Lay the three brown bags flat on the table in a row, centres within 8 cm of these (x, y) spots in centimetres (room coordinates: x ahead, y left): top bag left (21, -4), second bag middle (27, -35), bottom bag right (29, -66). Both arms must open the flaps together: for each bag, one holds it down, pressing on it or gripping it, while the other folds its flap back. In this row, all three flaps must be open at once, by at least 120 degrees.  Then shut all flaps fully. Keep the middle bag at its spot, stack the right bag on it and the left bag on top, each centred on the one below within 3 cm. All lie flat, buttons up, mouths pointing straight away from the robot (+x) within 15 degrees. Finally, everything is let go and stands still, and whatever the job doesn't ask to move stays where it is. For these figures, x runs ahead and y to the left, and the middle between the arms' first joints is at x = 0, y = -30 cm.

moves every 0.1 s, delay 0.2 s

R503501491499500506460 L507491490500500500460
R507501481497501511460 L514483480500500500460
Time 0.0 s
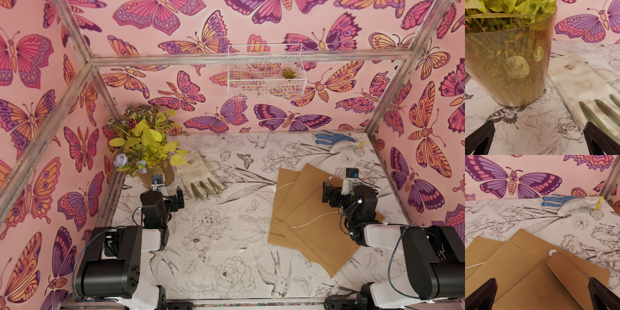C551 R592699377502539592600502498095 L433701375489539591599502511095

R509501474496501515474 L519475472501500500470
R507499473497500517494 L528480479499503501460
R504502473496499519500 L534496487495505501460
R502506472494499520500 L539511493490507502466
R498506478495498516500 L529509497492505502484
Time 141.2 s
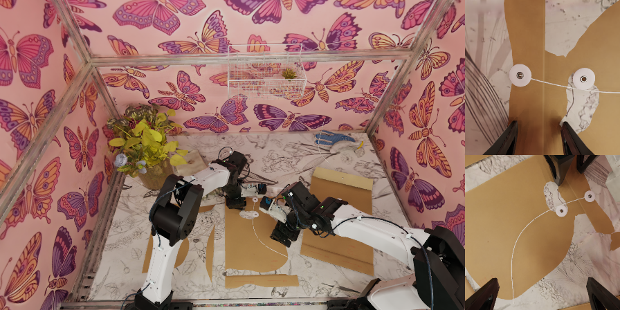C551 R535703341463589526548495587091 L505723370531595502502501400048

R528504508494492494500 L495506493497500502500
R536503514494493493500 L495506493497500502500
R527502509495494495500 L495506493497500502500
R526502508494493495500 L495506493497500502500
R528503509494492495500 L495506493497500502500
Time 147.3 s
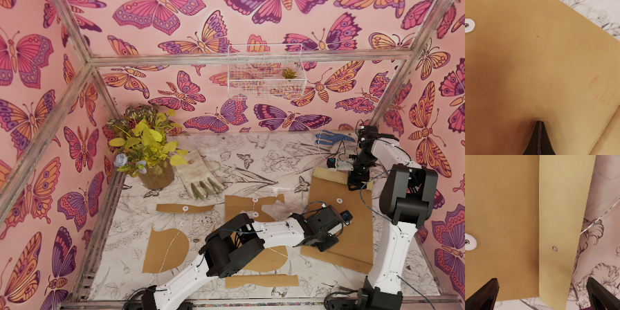C551 R614714391503600508530491595091 L582722338559577524539499408000

L496512503501498503500
L496512502500499503500
L496512502
R501509500499500500500 L496514502
R501519501497500501500 L496516502
R500527499496500501500 L496516502
R499534498495500501500 L496516502500499503500
R499527496496501501495 L495516502500499503500
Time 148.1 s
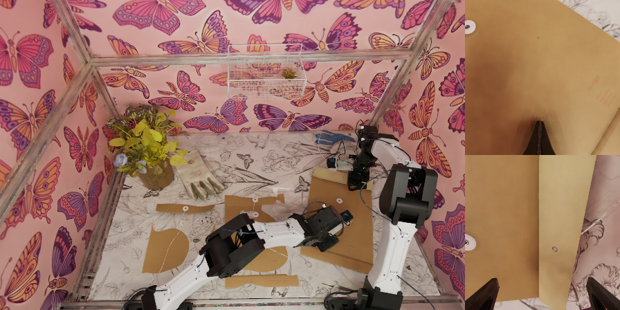C551 R614715391503600508530492595091 L582722338560576525539500408000

R498520493498501501495 L495516502500499503500
R497507491499500501489 L495516502500499503500
R497497492499500501492 L494516502500499504500
R498487494500500500484 L494516501500499504500
R498481494501500500488 L493516501499499504500
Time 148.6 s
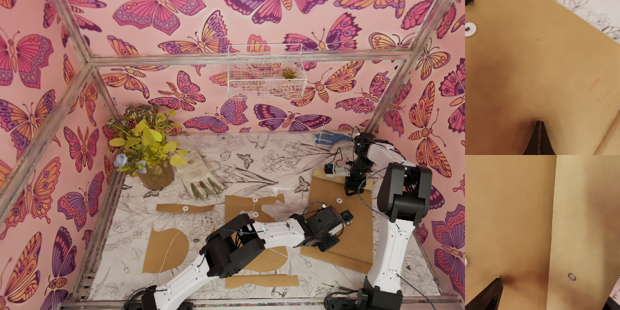C551 R613723389502600504530496595082 L582722338560576525539500408000

R497479492501500500484 L493516501500499504500
R497479490500501500490 L493516501500499504500
R496484486498501501487 L493516501500499504500
R495489482497501501492 L493516501499499504500
R494496478496501501492 L493516501499499504500
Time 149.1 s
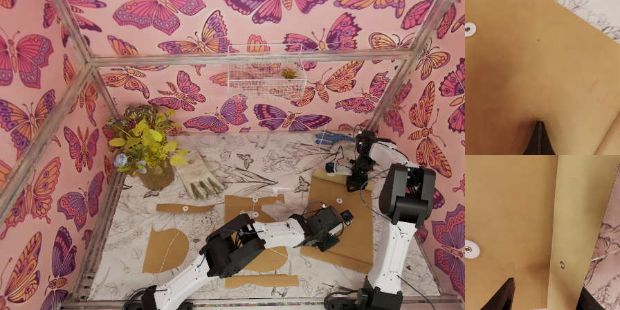C551 R613719388502600505530495595057 L582723339560576525539500408000

R493500476496500502495 L494516501500499504500
R493502479497500502500 L493516501500499504500
R493504483497500501500 L493516501499499504500
R495506490 L493516501500499504500
R496507495 L494516501500499504500
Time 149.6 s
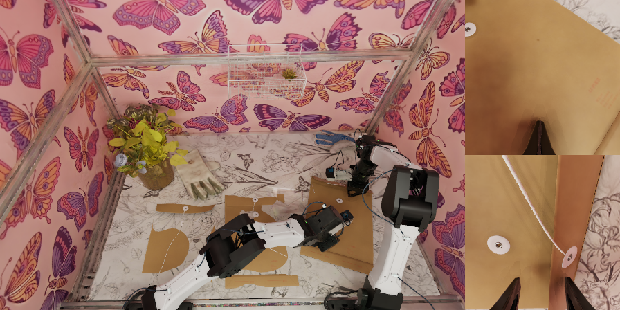C551 R612720380500600499530501595047 L582723339560576525539500408000

R497507499 L493501501499499504500
R498506502 L493486501499499504500
R498506503 L494473501500499504500
R498506502 L494470501500499504500
R498506500 L496461502
